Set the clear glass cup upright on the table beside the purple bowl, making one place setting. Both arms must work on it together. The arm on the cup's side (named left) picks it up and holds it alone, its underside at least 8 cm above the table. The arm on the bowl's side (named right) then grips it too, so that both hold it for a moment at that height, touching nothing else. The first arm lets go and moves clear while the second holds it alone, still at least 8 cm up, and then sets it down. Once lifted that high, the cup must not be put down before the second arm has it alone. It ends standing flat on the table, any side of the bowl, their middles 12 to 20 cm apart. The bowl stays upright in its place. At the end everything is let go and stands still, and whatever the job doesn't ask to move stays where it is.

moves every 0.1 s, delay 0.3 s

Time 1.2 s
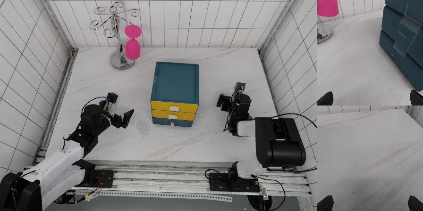C561 R586704375521543588597498477095 L460690351554540574581499442094

L513506469502512500500
L507504483501507500500
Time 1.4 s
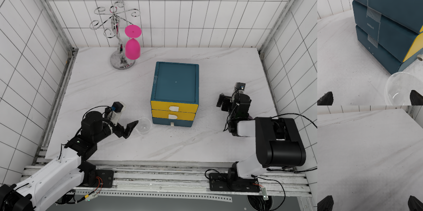C561 R586704375521543588597498477095 L466691340565540564570500429094

L504503491500503500500
L501506496
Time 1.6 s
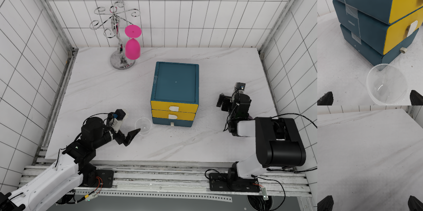C561 R586704375521543588597498477095 L469691334571539559564501423094

L501505497
L500504498
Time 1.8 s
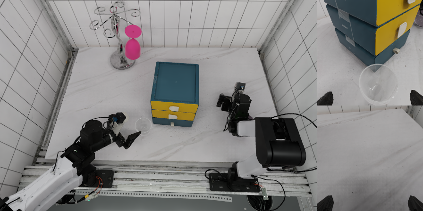C561 R586704375521543588597498477095 L470691331573537558562502421094

L500504498
L499504499
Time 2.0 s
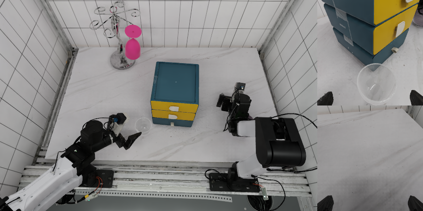C561 R586704375521543588597498477095 L470691331573537557561502421094

L499502500
hold
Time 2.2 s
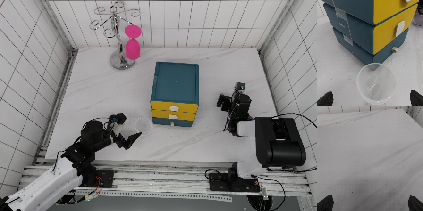C561 R586704375521543588597498477095 L470691331573538557561502420094

hold
hold
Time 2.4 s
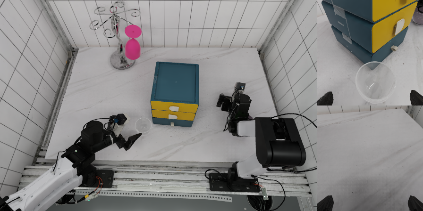C561 R586704375521543588597498477095 L470692330573538556560501420094

L510492506505504498500
L520485511510508497500
L528493516509512498500
L533499517507514500500
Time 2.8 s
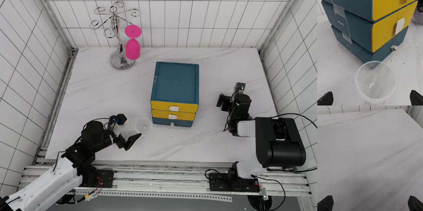C561 R586704375521543588597498477095 L470692330573538556560501420094

L528501517506511499500
L524498517506507497500
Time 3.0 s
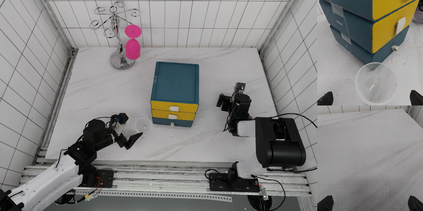C561 R586704375521543588597498477095 L472694332574540555559502419094

L517495512506505496500
L513499506502504498500
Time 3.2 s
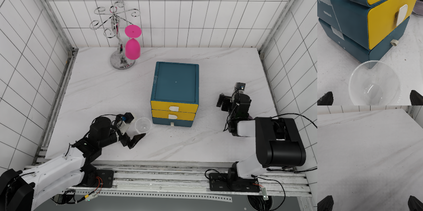C561 R586704375521543588597498477095 L475701333574546549555501416094

L510495503503503498500
L509491503503503497500
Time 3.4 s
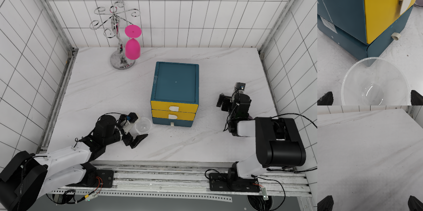C561 R586704375521543588597498477095 L477705334574548546553500415094

L508489504504503497500
L507490504503502497500
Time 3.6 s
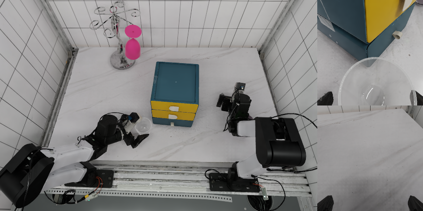C561 R586704375521543588597498477095 L477707335574549546552500415094

L506491503503502497500
L506491503503502497500
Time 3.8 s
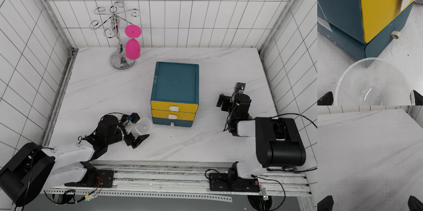C561 R586704375521543588597498477095 L478706334575549545552500415094

L506492503502502498500
L505493502502502498500
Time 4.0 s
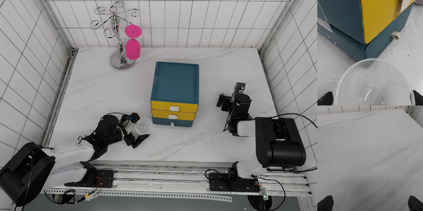C561 R586704375521543588597498477095 L478706335575548545552500415094

L504495502
L502498500
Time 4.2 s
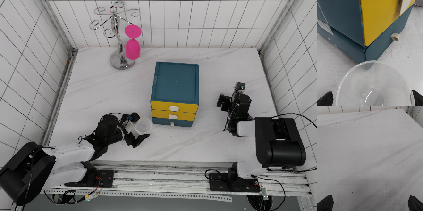C561 R586704375521543588597498477095 L478706335575547546552501414094

hold
hold
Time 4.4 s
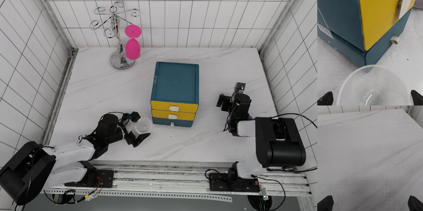C561 R586704375521543588597498477095 L479704335576546546551501414094

hold
R494502495495494500500 L500500499499500501495
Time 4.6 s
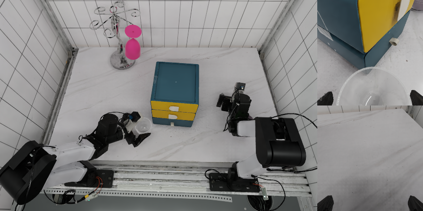C561 R586704375521543588597498477095 L480704335577545545550501414094

R489503489490489500500 L500500499499499501495
R484488486489483501500 L500499499499500501490
R481472485491480502500 L499499499500499501490
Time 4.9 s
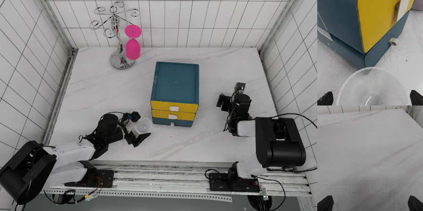C561 R586704375521544588597498478095 L480704335577545545550501414093

R476450487497476502500 L499500500500499501490
R470439487501473503500 L499501500499499501490
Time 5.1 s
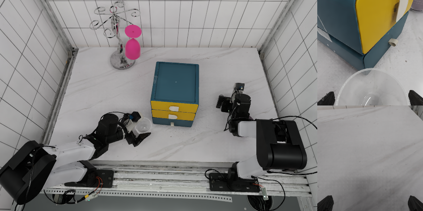C561 R584704373516548586599498483095 L480704335577545545550501413088

R464437482502470503500 L498502501499499501490
R460439479502469503500 L498502501499499501490
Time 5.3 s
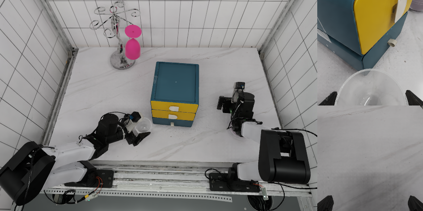C561 R582699371508551586600499491095 L480703335577545544549501413081

R455443474503468503500 L493508492494499504490
R453445470504467503500 L489514482489500508495
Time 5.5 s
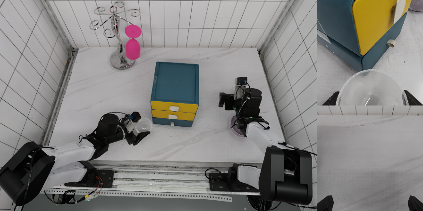C561 R579688370497548588600500503095 L480703335577545544549501413075

R451448466504467503500 L490503472488505508495
R449449463505467504500 L492492465488510508495
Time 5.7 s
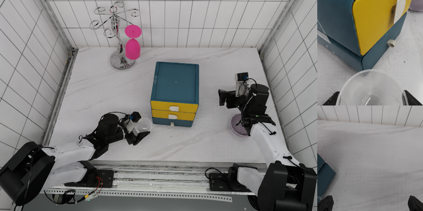C561 R573677368484545588599502517095 L480703335577545544549501413075

R447452460506467504500 L500467463491518504505
R446456456506467504500 L509445463495525500500
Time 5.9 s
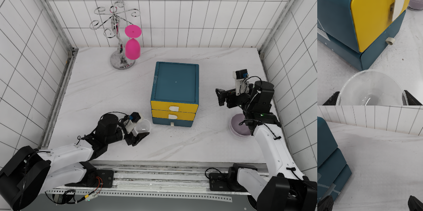C561 R567669365471543585595503531095 L479703333576548543549500413075

R446461453506468504500 L516432467497530497500
R448464452506470504500 L518430469498532496500
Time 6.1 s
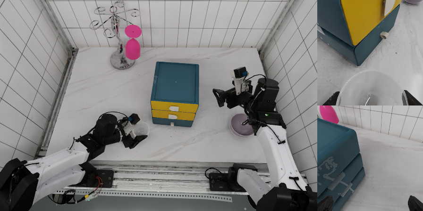C561 R561662361458540581589503545095 L478701329576553538546498411075

R451469451506473504500 L518434473496532497500
R454473451506475504500 L518437475496532498500
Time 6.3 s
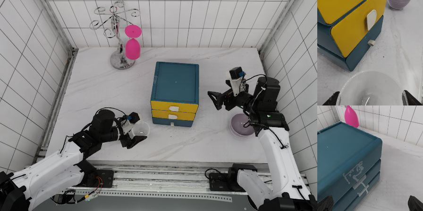C561 R552656356445537575581504558095 L479690325581552529535498406075

R457478451506478504500 L519436480495530498500
R459481452506481504500 L518435484496528497500
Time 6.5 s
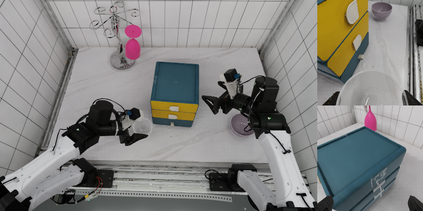C561 R544652349433534566572504570095 L483677322585550518521499402075

R464488455506484503500 L517440490497523497500
R470497459504488503500 L515446493497519497500
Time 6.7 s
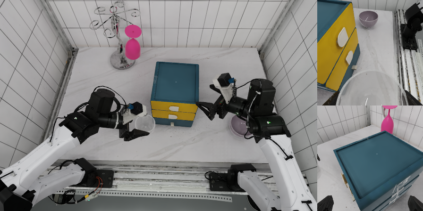C561 R536649342425532558562504579095 L486666321587550505507498400075

R479502468503491502500 L512458498499512497500
R485502475502492501500 L511467503500507497500
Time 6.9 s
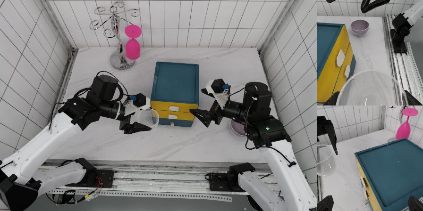C561 R528646334418529549551502586095 L489654322587549495495499400075

R493497488503496501500 L506482499499505497500
R497496496503499501500 L504490496498504497500
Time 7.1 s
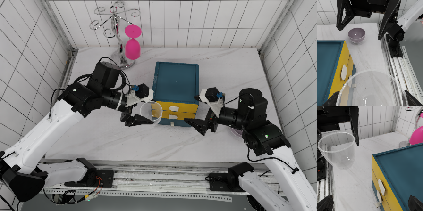C561 R523647327413528541543501590095 L492645323587548490488501401075

R499497500 L502497494497504498500
R499497500 L502497494497503498500
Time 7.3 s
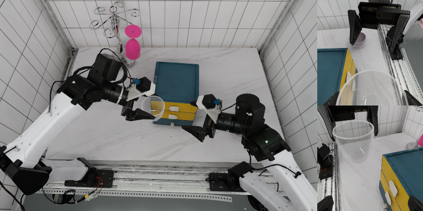C561 R521647322411527537539501592095 L494640325587548489486503401075

R499496500 L502496494497503497500
R500496500503500502500 L503496495497503497500
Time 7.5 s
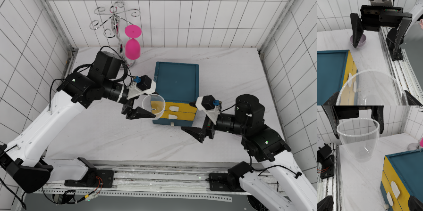C561 R520647322411527537538500592095 L494640325587548489486503401075

R500496500502500502500 L503496496498503497500
R500496500 L502497497498502498500
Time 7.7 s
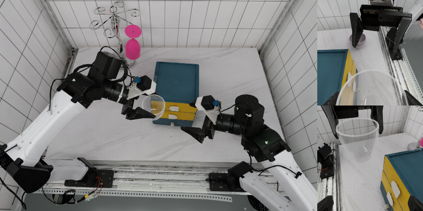C561 R520647322411527537539500592095 L494640325587548488486502401075

R500496500 L501498498
R500498500 L501498499
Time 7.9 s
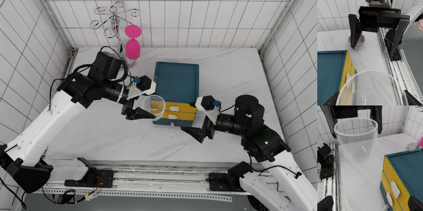C561 R520647322411527537539500592095 L494639324587547487484502401075

hold
hold
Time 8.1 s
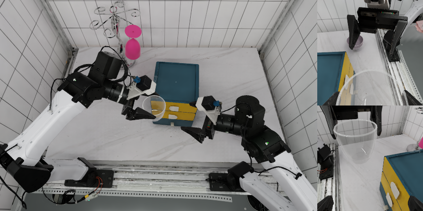C561 R520646322411526538539499592095 L494639324588546485483501401075

hold
hold
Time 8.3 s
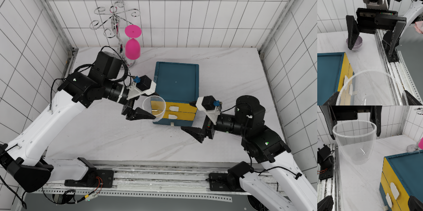C561 R520646322411525538539499592095 L494639323588546485483500402075

R489494504503499502500
R479489508505498503500
R464491509505493503500
R456495510504489502500
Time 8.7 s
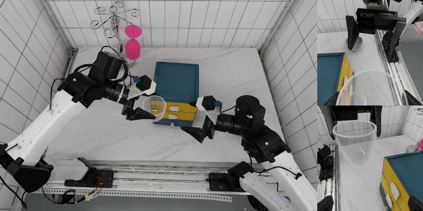C561 R520646322411525538539499592095 L494639323588545485483500402075

R452496510503489502500
R452493510503490502500
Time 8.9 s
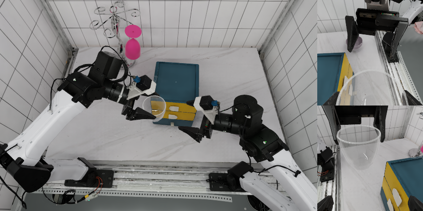C561 R516645322409523534535498594095 L494639323588545485483500402075

R459490508503494502500
R466487507503498502500
